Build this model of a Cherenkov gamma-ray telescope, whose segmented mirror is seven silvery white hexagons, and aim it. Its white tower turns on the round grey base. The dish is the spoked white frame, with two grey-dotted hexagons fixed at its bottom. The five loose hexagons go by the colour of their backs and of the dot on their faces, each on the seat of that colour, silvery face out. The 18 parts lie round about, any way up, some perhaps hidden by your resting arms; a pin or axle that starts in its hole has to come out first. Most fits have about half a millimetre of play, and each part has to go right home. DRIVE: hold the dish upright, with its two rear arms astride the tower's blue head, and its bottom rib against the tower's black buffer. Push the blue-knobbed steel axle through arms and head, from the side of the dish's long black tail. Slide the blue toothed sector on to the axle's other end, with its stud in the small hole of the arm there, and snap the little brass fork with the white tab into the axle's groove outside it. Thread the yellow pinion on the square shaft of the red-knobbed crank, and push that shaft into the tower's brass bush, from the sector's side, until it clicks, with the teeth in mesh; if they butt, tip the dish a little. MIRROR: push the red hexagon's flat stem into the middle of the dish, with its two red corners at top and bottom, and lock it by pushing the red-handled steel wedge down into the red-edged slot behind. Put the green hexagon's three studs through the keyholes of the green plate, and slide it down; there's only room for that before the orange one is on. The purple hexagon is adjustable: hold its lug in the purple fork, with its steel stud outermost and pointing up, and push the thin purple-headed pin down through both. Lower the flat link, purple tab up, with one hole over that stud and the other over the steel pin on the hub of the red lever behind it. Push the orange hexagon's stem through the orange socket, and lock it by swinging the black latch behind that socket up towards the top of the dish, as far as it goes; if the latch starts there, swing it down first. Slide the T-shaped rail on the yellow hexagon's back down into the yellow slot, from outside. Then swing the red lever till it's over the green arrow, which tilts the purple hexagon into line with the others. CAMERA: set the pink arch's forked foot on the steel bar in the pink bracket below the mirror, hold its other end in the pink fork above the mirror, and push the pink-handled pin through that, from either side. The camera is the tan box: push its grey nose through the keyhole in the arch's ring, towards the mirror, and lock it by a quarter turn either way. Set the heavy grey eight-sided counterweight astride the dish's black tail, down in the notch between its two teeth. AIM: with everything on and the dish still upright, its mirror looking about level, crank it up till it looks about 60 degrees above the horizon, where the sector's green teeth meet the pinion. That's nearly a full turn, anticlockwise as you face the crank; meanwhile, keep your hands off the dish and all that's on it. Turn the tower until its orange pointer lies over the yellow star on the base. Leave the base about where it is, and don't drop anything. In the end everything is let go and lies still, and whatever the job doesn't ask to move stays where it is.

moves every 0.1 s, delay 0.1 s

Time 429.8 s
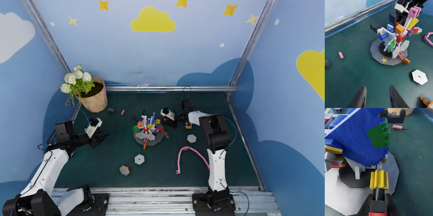C550 R494702391414549514516500599015 L423673356565547560568500427035

R495501501
R497501501
hold
hold
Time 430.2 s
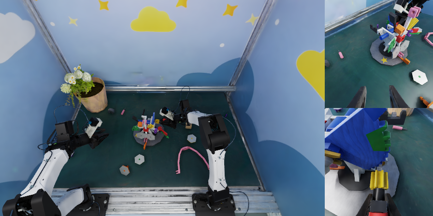C550 R493702392414549514516500599015 L423673356565547560568500427035

hold
R500500503506500499490
R500499505511500498490
R500500502513500498490
R502501500513501498490
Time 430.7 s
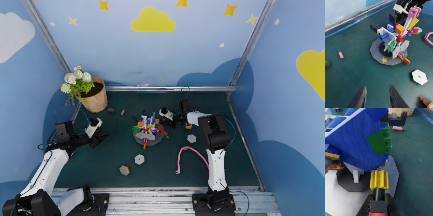C550 R492702392414549515516497599015 L423673356565547560568500427035

R502500500509501497490
R500499500506502497490
R499499500500501497490
R497499500495501498490
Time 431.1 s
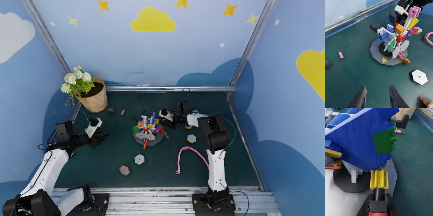C550 R492702392414547518515491598015 L423673356565547560568500427035

R495498502498501498490
R494498504503502498490
R496499503509502498490
R496499502514501497490
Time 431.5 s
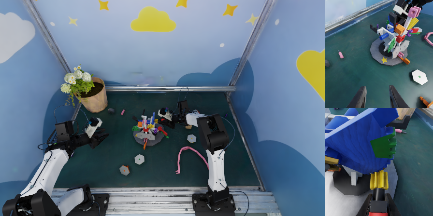C550 R490702392414549517515492599015 L423673356565547560568500427035

R494499502514501497490
R493499501512501496490
R491499499502501497490
R490500497493501498490
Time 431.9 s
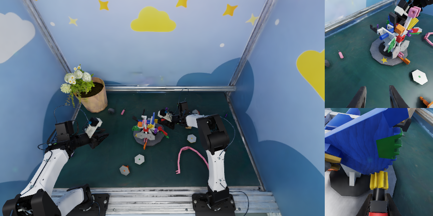C550 R490702392414547520515486598015 L423673356565547560568500427035

R489500499491501499490
R489500501491501499490
R494500501493500500490
R494500502499500500490
